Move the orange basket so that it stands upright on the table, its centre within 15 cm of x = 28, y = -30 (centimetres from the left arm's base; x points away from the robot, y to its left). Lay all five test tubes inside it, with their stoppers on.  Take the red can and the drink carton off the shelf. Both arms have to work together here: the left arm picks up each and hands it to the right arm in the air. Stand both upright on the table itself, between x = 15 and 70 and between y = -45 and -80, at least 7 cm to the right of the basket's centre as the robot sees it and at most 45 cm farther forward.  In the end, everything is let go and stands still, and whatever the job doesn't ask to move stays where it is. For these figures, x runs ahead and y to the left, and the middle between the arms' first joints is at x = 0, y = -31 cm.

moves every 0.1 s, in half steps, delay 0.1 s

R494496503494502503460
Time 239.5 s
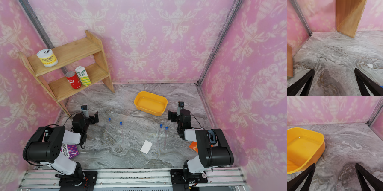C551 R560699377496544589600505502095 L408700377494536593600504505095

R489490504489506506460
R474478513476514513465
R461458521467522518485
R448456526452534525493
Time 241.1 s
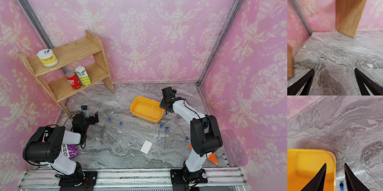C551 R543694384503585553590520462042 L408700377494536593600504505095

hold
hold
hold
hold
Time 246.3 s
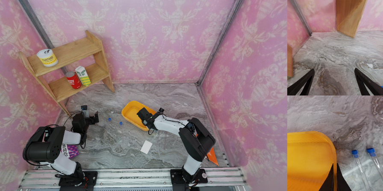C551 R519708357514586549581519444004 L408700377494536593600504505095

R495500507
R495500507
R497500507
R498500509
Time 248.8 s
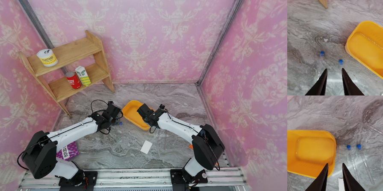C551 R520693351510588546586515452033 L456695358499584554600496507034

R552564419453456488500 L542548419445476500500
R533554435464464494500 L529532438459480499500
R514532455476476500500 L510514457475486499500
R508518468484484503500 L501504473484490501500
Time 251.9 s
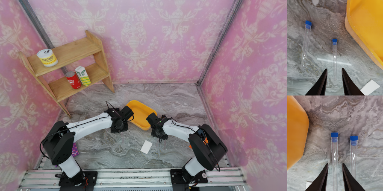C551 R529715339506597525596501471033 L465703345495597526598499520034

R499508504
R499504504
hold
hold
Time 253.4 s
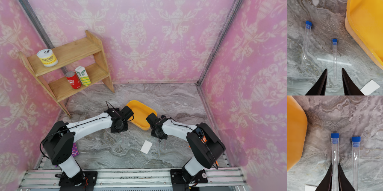C551 R529716339507597524596500471012 L465703345495597526598500520034

R498422502
R489398518504490501490
R482390526506480501490
R472410544504458497490
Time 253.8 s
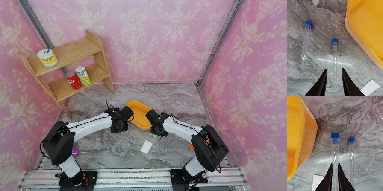C551 R527706341506596526596501473012 L465703345495597526598500520034

R462432556503440495490
R444458580505416495490
R428482595505400495490
R414492608508388499490
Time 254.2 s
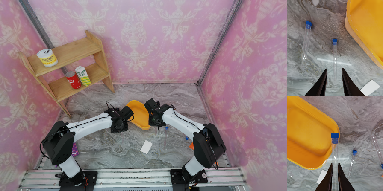C551 R521696354498596530600500506012 L465703345495597526598500520034

R404488618511382504490
R402488616512384508490
R402492610512388510490
R418518582505404505490
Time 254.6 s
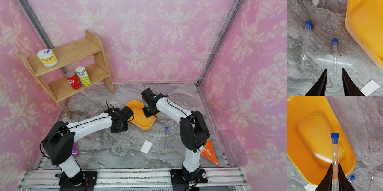C551 R510696371485595528587499550012 L465703345495597526598500520034

R433542557498420502490
R455568523491444498490
R471582506489464494490
R483572497491480496490
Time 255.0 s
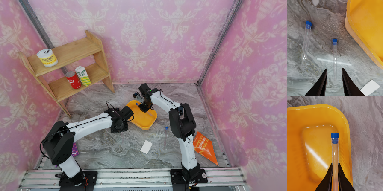C551 R502704382478595520564498577012 L465703345495597526598500520034

R484558499493488497490
R480534504498492502490
R481522506501494504490
R483510505503496506490
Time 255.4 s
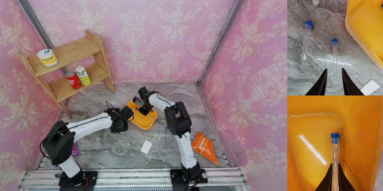C551 R503714381481597514560499580012 L465703345495597526598500520034

R482506503503498506490
R484506501
R487508498
R489508496
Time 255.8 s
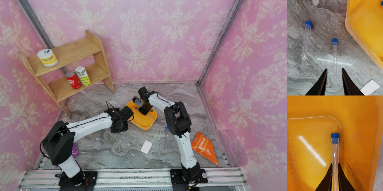C551 R502714382480597516559499580012 L465703345495597526598500520034

R489508496
R491506496
R491506496
R493506493
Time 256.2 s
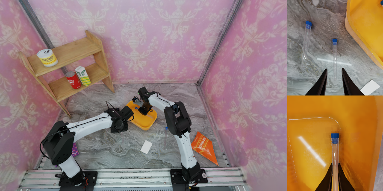C551 R502714383480596517559498580012 L465703345495597526598500520034

R493506493
R495504495
hold
hold
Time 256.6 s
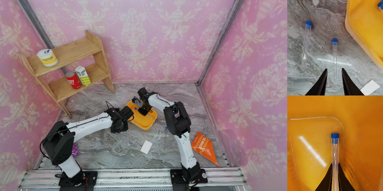C551 R501715382479597516559499581012 L465703345495597526598500520034

hold
hold
R500496502500500500514
R500496502500500500512
R498480498500500502509
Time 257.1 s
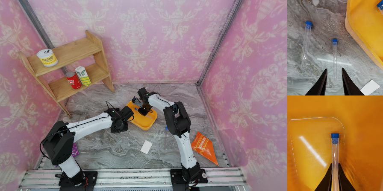C551 R501715382479597516559500581018 L465703345495597526598500520034

R497464496503500504500
R494432491505500507500
R492400487510502512500
R501374473513512514500
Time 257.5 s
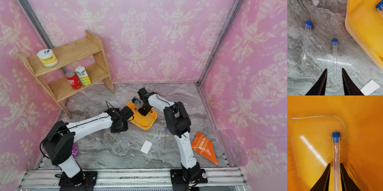C551 R501714381479597514559501581023 L465703345495597526598500520034

R511360459515520515500
R537384436510538510500
R558416420505554505500
R586454407500574500500 L500504500
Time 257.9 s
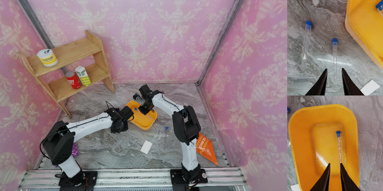C551 R504696371475594522569502572023 L465703345495597526598500520034

R602472404499588496500 L500508500
R611484406501596496500 L500522500
R611488410503600495500 L500536502
R609504410502600498500 L500552502
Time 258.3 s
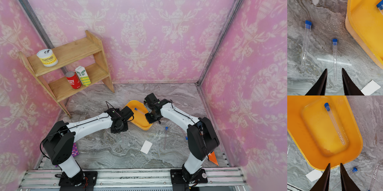C551 R519696353487596525592502538023 L464705345494597525598500520034

R610516412502598498500 L503558506
R597524423502588498500 L506552509
R586524435501576496500 L508544511
R564514460504558497500 L508528513503500495500
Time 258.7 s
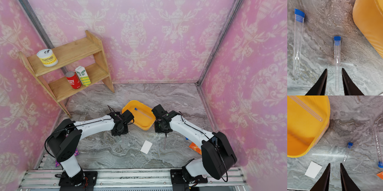C551 R531701339498597524600502501023 L464713344493597524598502520034

R550508474506544497500 L508518511
R535498489507528497500 L506508509
R524492498509518494500 L503504507
R519488505509510494500 L501504504
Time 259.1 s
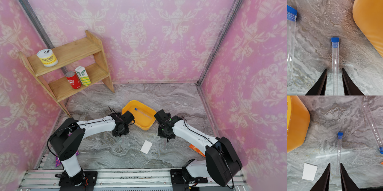C551 R536704334502598522598502481023 L465716345494597525598501520034

R519488505509506494500 L500504502
R519488505507506495500 L500504502
R517488505507504495500 L500504502
R515490503507504495500
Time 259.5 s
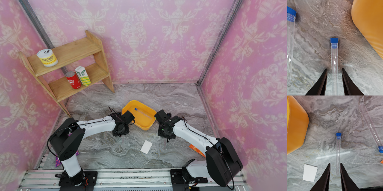C551 R537704334503597523598502479023 L465716345494597525598500520034

R513494502503502495500
R508498500
R504500499
hold
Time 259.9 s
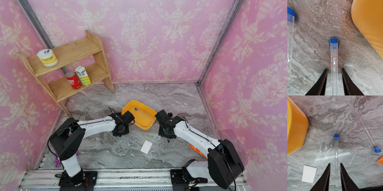C551 R538702335505597526598501478023 L465716345495597525598500520034

hold
hold
hold
hold
L500500500500500500472
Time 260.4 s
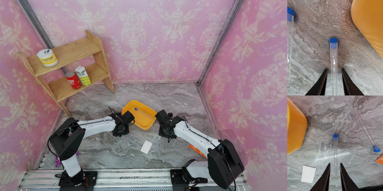C551 R539703334506597525598500478023 L465716345495597525598500520034

L498500500500500500472
L498500500500500500487
L498500500500500500495
L498500500500500500495
